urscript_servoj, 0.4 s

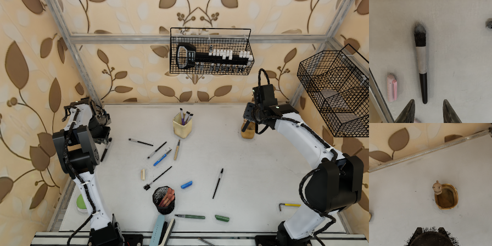R joints 13 96 86 -37 14 27, 458 -238 231, 70 -7 -71, -26 -95 -16, 19. L joints 20 126 109 -70 2 26, 414 446 77, 4 -2 -100, -11 -99 1, 33. Camera -141 44 857, 66 1 -75, 1 -100 -1
servoj([0.2305, 1.6670, 1.5009, -0.6424, 0.2449, 0.4677]) # right
rq_move(203) # right
servoj([0.3441, 2.2029, 1.8947, -1.2225, 0.0432, 0.4519]) # left
rq_move(164) # left

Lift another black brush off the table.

servoj([0.2068, 1.6810, 1.5233, -0.7082, 0.3358, 0.4511]) # right
rq_move(255) # right
servoj([0.3576, 2.2350, 1.9310, -1.2528, 0.0079, 0.4474]) # left
rq_move(162) # left
